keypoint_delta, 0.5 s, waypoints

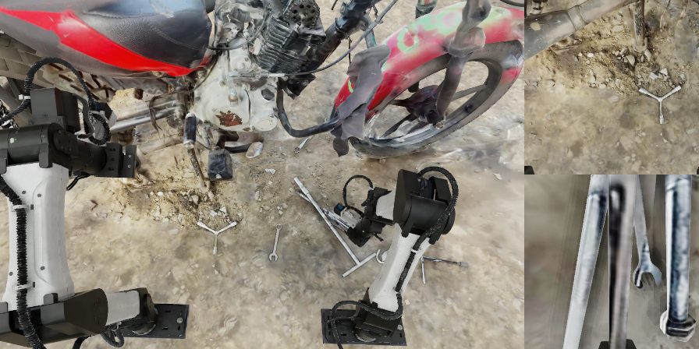R 338 1000 371, -10 99 8, 72 2 69, 8. L -316 558 374, 4 88 48, 100 -2 -4, 94. Camera 1048, 2 85 53, 100 -2 0

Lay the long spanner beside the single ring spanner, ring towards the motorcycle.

R293463482517501506516501475 L500500500
